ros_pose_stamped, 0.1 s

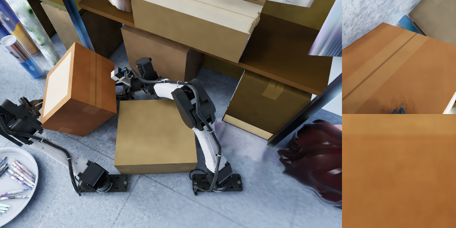R 366 208 138, -11 96 -24, 99 12 1, 65. L 334 497 116, 74 -61 -28, 60 43 67, 0. Camera -171 -35 890, 49 -1 -87, -1 -100 1
right_pose: {position: {x: 0.3656, y: 0.2081, z: 0.1383}, orientation: {x: -0.521, y: -0.591, z: -0.413, w: 0.457}}
right_gripper: {position: 0.0647}
left_pose: {position: {x: 0.3342, y: 0.4967, z: 0.1157}, orientation: {x: 0.532, y: 0.597, z: 0.026, w: 0.600}}
left_gripper: {position: 0.0000}

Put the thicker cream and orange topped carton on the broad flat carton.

right_pose: {position: {x: 0.3585, y: 0.2156, z: 0.1614}, orientation: {x: -0.494, y: -0.601, z: -0.426, w: 0.463}}
right_gripper: {position: 0.0646}
left_pose: {position: {x: 0.3423, y: 0.4915, z: 0.1362}, orientation: {x: 0.523, y: 0.583, z: 0.037, w: 0.620}}
